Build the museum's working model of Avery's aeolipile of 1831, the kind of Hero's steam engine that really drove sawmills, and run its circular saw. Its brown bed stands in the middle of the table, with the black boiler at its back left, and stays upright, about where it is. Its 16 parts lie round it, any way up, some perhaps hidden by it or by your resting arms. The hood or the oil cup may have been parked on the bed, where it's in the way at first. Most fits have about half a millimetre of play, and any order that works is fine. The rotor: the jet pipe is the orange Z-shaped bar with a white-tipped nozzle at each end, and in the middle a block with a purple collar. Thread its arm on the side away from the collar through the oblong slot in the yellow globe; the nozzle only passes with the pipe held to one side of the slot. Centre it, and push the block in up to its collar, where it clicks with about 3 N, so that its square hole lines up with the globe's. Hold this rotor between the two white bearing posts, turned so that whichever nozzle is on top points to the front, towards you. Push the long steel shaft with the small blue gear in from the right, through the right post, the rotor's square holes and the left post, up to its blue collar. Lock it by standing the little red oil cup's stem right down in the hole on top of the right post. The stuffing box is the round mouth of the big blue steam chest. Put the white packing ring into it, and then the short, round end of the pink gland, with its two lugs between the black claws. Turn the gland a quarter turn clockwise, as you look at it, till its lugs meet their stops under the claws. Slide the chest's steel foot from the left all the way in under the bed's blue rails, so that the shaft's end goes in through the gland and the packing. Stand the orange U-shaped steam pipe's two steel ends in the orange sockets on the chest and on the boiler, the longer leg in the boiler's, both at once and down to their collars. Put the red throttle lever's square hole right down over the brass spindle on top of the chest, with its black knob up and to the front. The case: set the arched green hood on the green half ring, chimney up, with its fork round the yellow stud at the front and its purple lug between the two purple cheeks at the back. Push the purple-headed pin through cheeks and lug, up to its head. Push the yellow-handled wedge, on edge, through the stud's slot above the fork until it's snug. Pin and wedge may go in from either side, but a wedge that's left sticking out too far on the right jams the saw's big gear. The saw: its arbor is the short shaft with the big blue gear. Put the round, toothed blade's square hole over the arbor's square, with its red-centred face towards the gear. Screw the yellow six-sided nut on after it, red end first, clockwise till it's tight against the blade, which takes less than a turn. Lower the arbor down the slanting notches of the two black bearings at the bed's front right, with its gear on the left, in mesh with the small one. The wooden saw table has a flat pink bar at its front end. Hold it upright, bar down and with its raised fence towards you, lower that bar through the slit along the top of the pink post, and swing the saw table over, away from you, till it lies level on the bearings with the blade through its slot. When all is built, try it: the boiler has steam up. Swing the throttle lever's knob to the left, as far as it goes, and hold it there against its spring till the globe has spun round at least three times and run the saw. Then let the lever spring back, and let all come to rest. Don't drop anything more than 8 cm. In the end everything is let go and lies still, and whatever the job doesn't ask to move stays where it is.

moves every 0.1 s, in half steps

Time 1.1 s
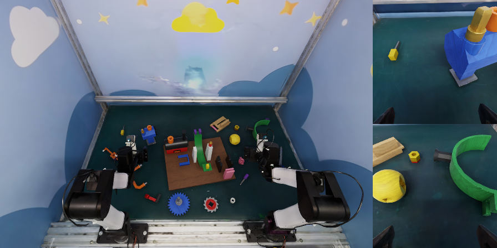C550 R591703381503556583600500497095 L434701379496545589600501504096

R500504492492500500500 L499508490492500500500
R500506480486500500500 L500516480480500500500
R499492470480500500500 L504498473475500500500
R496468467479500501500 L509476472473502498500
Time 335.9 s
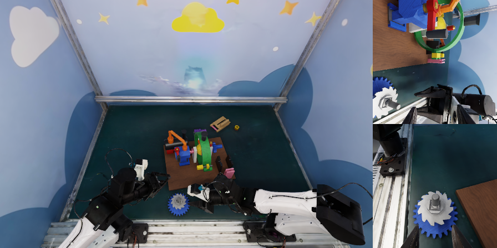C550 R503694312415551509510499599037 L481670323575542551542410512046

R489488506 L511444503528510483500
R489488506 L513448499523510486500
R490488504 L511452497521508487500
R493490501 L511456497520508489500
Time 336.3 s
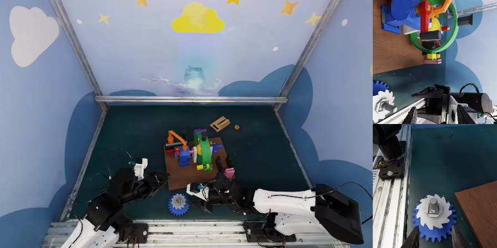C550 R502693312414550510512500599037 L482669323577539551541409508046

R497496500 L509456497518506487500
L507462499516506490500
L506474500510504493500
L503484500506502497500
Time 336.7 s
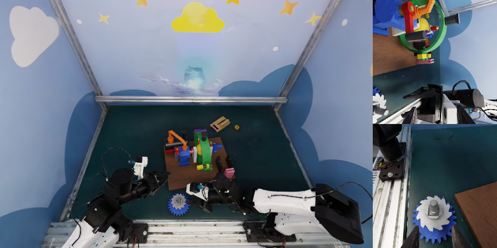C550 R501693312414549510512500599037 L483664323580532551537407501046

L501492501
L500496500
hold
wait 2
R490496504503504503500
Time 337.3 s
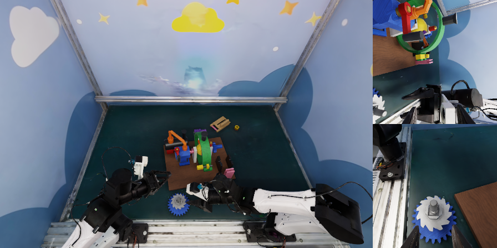C550 R501693312414549511512499599037 L483664323580531551536407500046

R479494510504508507500
R466504511503508506500
R462512510501508504500
R466512508500506503500
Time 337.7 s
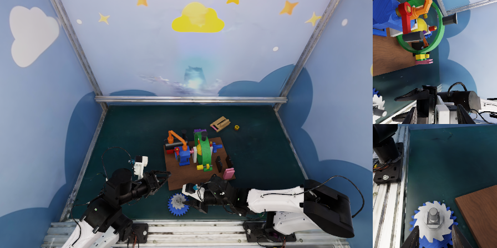C550 R497695313414550512514499599037 L483664323580531551536407500046

R472510505
R477506506500504503500
R480508503
R483508503
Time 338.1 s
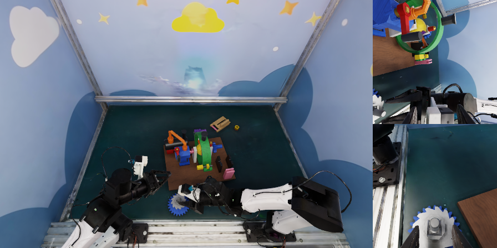C550 R493697313414550513515499599037 L483663323580531551536407499046

R484508501500502500500
R489506503
R489506503
R489508503
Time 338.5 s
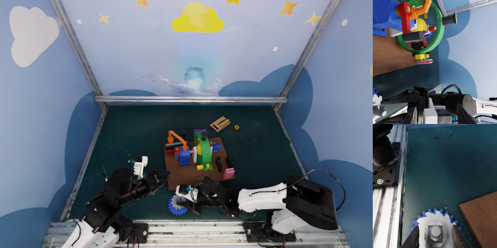C550 R491698313414550513515499599037 L483664323580531551537407500046

R491510503
R496506501
hold
hold
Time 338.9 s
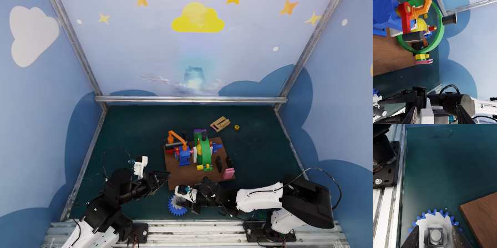C550 R491699313414550514515499599037 L483664323580531551537407500046

hold
hold
hold
hold
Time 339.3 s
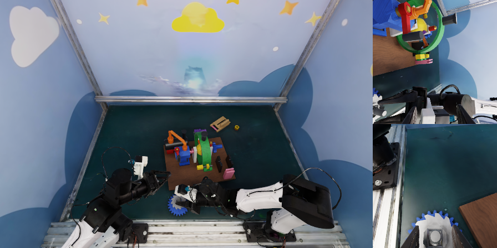C550 R490699313414549514515499599037 L483664323580531551537407500046

R501504501
R501504499
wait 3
R501502501499500499463
R501502501499500499463
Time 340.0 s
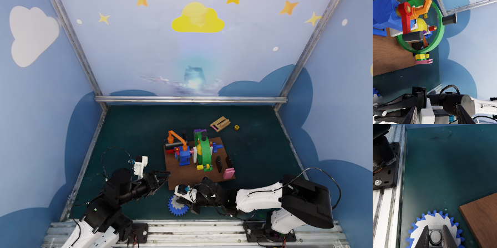C550 R490699313414549514516499599014 L483664323580531551537407500046

R501502501499500499484
R501502501499498499489
R501502499499498499489
R501502501499500499489
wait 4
R507506496497498494490 L508488514507496496500
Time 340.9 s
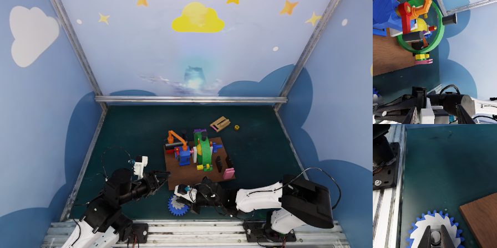C550 R490699313414550514516499599012 L483664323580531551537407500046

R514508492496498487490 L517476528511492492500
R527494493493500484490 L534486537511494492492
R540482495490502484490 L546504541507496493492
R561454493490504487490 L551526537500498497494
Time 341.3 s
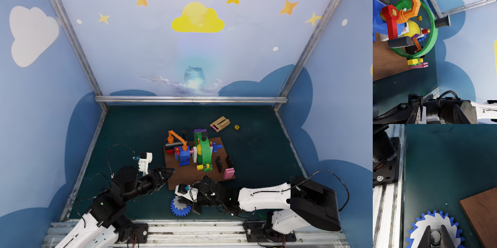C550 R494698312418556513516501599012 L488662327581528552535406497038

R571428495490506493490 L549544533493498501500
R583400493491510506490 L537536526
R592384494491512514490 L524522521
R588360503494516531490 L510510513
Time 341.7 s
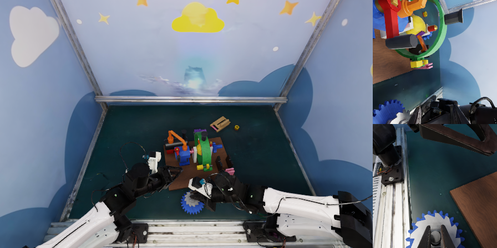C550 R507682313417553516522505597012 L494667330580532551537407500037

R583348513498518544490 L503506509
R568352534501522550490 L501508504
R553358551502526554490 L501514501
R524382572505526551490 L500518500
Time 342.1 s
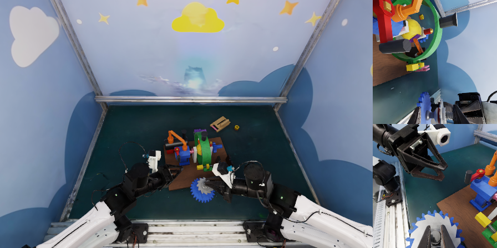C550 R519662320411534530535511593012 L495666331580529552535406498037

R501396583510526552490 L500518500
R480440576508520540490 L500516500
R470482566504516527490 L500508500
R474498545503510520490
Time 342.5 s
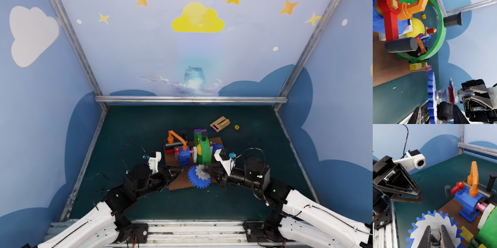C550 R517661331412527539544518588012 L494668331580530552536407500037

R483498534506508517490
R491468520511506520490
R496452516515504521490
R499454510515504518490
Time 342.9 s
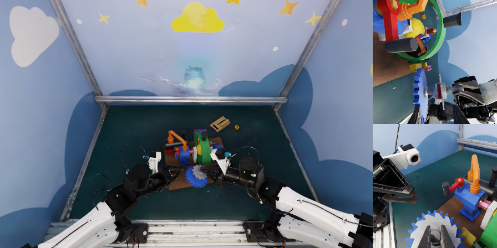C550 R515664333412526539545521587012 L495668331580530552535406500037

R500462508513504516490
R501466507513504513490
R501468507513502513490
R501472507511502511490
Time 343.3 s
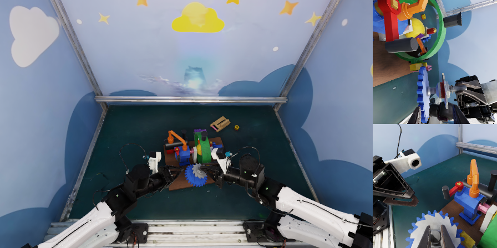C550 R515662334411523540544520587012 L494668331580530552535406500037

R501474504510502510490
R501478501507502507490
R500484500504502504490
R500494500
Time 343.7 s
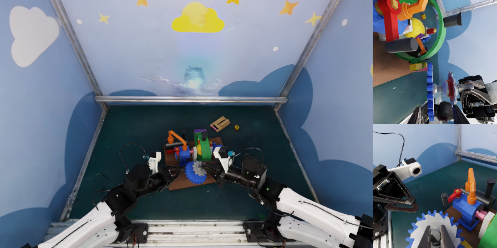C550 R515659335411518542545518588012 L494668331580530552535406500037

hold
R501504501
R500504500
R500504500
R500504500
R500504500
R499504499
R499504499
R500504500
hold
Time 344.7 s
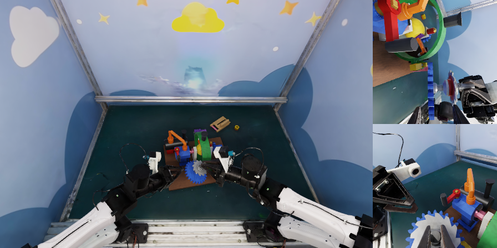C550 R515659335411518542545518587012 L494668331580530552535406500037

hold
hold
hold
hold
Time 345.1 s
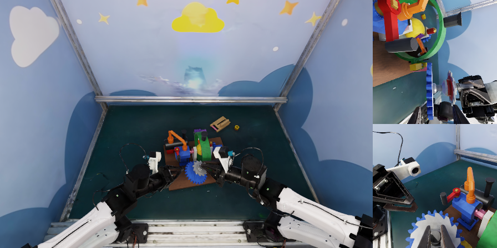C550 R515660335411519542545518587012 L494668331580530552535406500037

hold
L504494504501500499500
L510490510504500496500
L520490517504500496500
L528486523507500493500
L532492524506500494500
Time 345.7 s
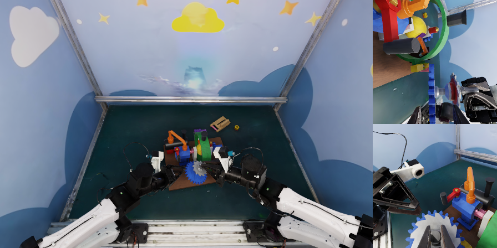C550 R515660335411519542545519587012 L497670333580532551537407500037

L532490524506500494500
L528488523506498494500
L521482519506498494500
L517476517507498493500
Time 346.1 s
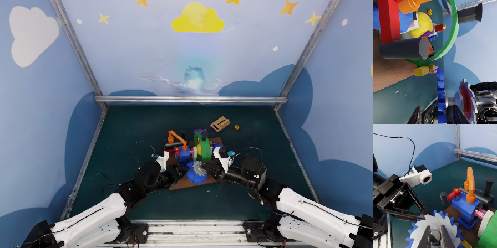C550 R515660335411519542545519587012 L501675335579535549539408502037

L515474516507498493500
L518472516507498493500
L520476517506498494500
L515472516507498493500
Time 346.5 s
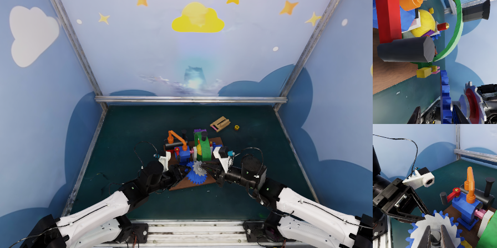C550 R515660335411519542545519587012 L503677335579537549541409503037

L515466518507498493500
L517464517509498492500
L515464516509498492500
L513466513507498490500
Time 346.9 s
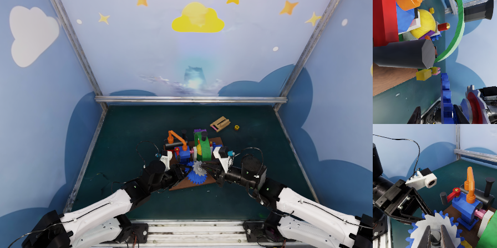C550 R515660335411519542545519587012 L504677336579537549541409503037

L508464511507498490500
L508466511506498492500
L507468510507498493500
L507468510506498494500
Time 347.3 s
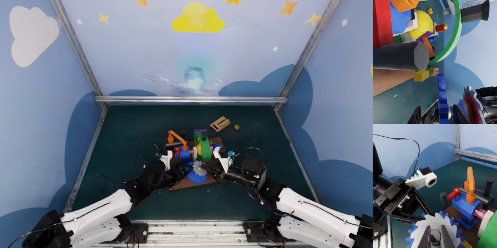C550 R515660335411519542545519587012 L504676337579535550539408502037

L506470509506498494500
L504480507504500496500
L501492504
L500502500
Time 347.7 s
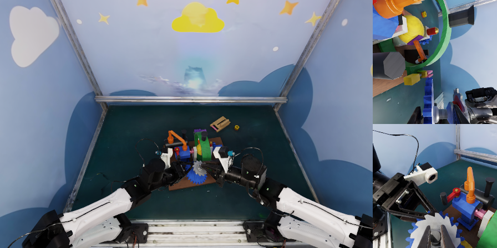C550 R515660335411519542545519587012 L505672338580532551537407500037

L500502500
L500500500500500500463
L500500500500500500463
L501498499500502500485
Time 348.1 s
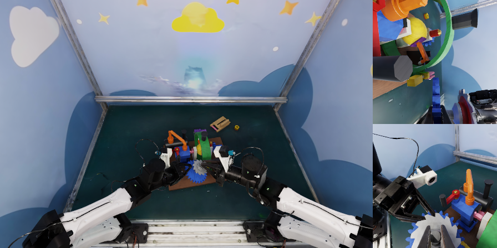C550 R515659335411518543546518587012 L504673338579533552538408501008

R500506497 L503496497501502499493
R500508497 L503496497501502499492
R500508497 L503496497501502499492
R500508497 L503496497
R500506497 L503496497
R500508497 L503496497
R499508499 L503496497
R500506500 L503496497
R500506500 L503496497
R499506499 L503496497
R500506500 L503496497
R500504500 L503496497
R500500500 L503496497
R500500500500500500514 L503496497
R500500500500500500514 L503496497
R499500499500500500512 L503496497
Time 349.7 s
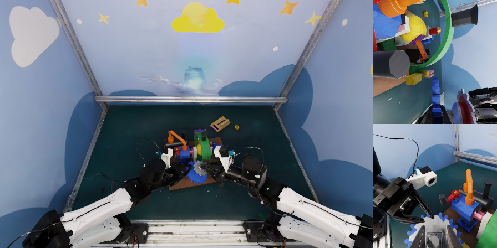C550 R515658335412518543546518587024 L505673337580533550538407501008

L497496503
L496496504
L496496504
R506510492496496496500 L497496503
R511518486493496493500 L497498503
R527514479493496493500 L497496503
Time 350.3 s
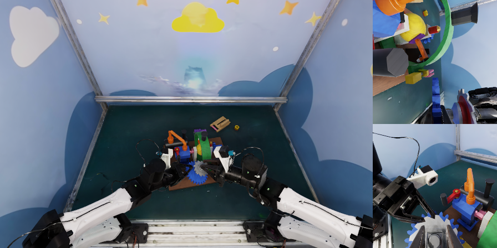C550 R516659334411519542545519587024 L505673337580533550538407501008

R538508476494496494500 L497498503
R535510479496498496500
R533516485494500494500
R526526486494500491500
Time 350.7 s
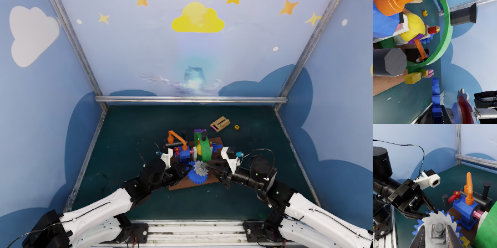C550 R520654332410515542544518588024 L505673337580533550538407500008

R527530490494500491500
R526528492496500493500
R523530492496500493500
R516536490494500491500
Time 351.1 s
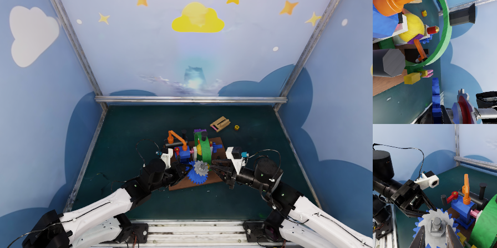C550 R523652331411513543545518588024 L505673337580532550537407500008

R516538490493500490500
R518536493493500490500
R518536493494500491500
R513536496494500491500
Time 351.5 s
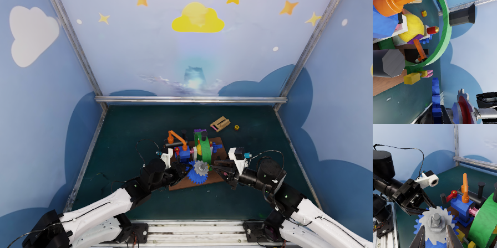C550 R525652330411513543545518587024 L505673337580532550537407500008

R507538496494498491500
R506540497493498490500
R506538497494500491500
R506536497494500491500
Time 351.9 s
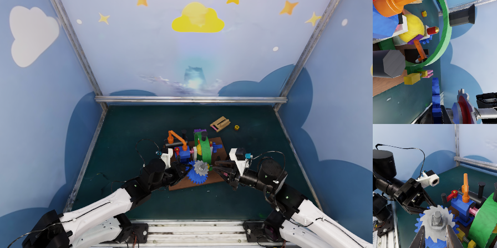C550 R526653330411514542545518588024 L505673337580532550537407500008

R504532499494500491500
R503520500497500494500
R503508500
hold
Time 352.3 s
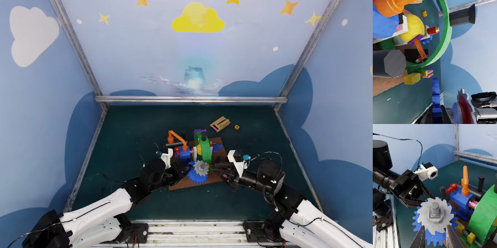C550 R526656329411518542545519587024 L505673337580532550537407500008

hold
hold
hold
R511516497494498491500
R521534493489496483500
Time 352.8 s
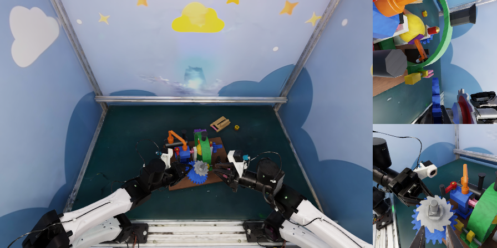C550 R527658330412521542546519587024 L505673337580532550538407500008

R548544497486500474500
R568540500485502470500
R596524526487516467507
R611510545490526465507
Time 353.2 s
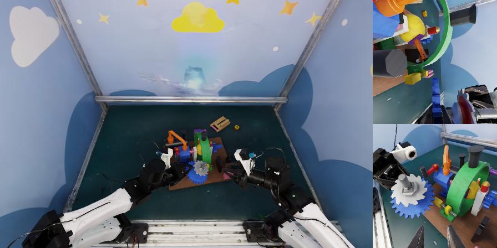C550 R541663335421535550558517580029 L505673337580532550538407500008

R613506571490530462514
R607512588488530459510
R595526611483528457517
R590530625483528457512
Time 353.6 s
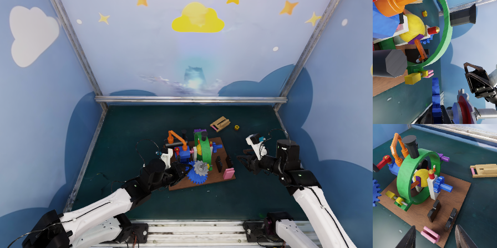C550 R559666352441554561576510564048 L505673337580532550538407500008

R581536633482526459515
R577536638480524460509
R573536639480520463509
R568534640479518467505
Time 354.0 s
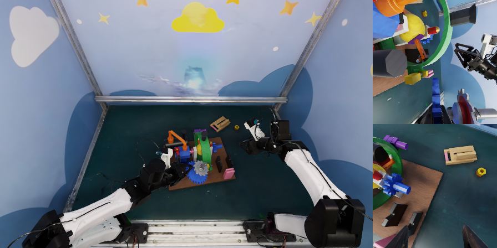C550 R570675375459572556584505555063 L505673337580532550538407500008

R561538639479514473500
R557544638476514476500
R551550635479512479500
R547554636480512483500
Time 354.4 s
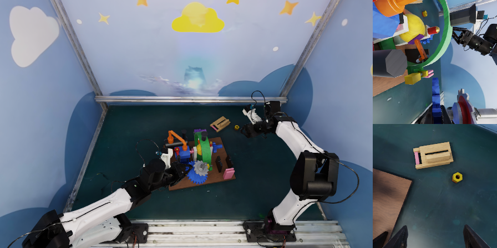C550 R578683399471581550587501549064 L505673337580532550538407500008

R537564623485510487500
R529572612489508489500
R511572579490504493500
R497568559493500496500
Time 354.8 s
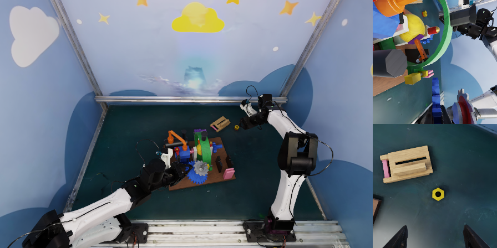C550 R582694416476585547589500546064 L505673337580532550538407500008

R490550535494500497500
R491536525
R493518518
R491506517
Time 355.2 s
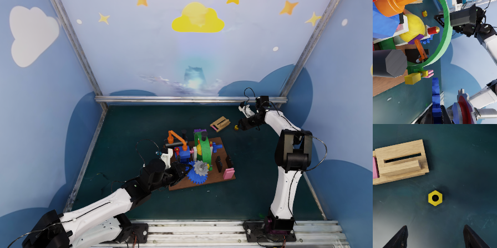C550 R582699419476586545589501546064 L505673337580532550538407500008

R491504514
R490506513
R491506511
R491506511
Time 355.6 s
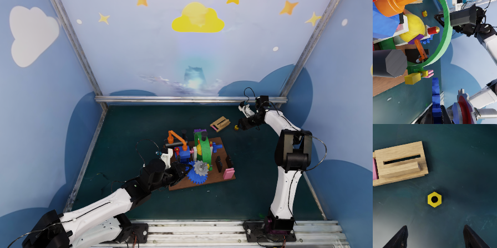C550 R582699419477586545589500546064 L505673337580532550538407500008

R493506510
R496504507
R500502503
hold
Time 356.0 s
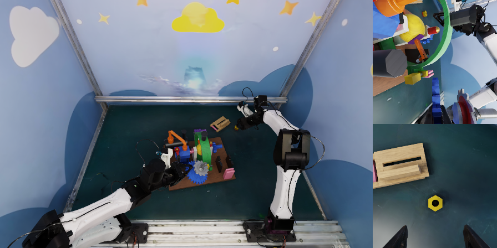C550 R581700420477586545589499546064 L505673337580532550538407500008

hold
hold
R500504506503500500500
R499510510
